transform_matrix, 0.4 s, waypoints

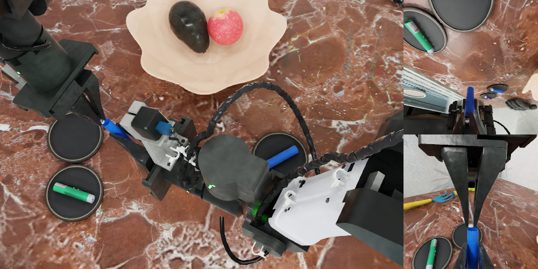R 231 117 114, 48 87 -14, 88 -48 0, 14. L 245 148 139, -26 -40 -88, 88 -48 -4, 6. Camera 4 2 718, 35 1 -94, 1 -100 -1
right matrix: 0.066 0.875 0.479 0.231 0.126 -0.484 0.866 0.117 0.990 0.003 -0.142 0.114; gripper: 0.014
left matrix: 0.404 0.876 -0.263 0.245 0.779 -0.481 -0.403 0.148 -0.480 -0.042 -0.877 0.139; gripper: 0.006

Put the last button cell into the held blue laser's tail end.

right matrix: 0.064 0.875 0.481 0.231 0.119 -0.485 0.866 0.117 0.991 0.002 -0.136 0.116; gripper: 0.007
left matrix: 0.408 0.876 -0.256 0.244 0.761 -0.481 -0.434 0.143 -0.503 -0.017 -0.864 0.147; gripper: 0.003
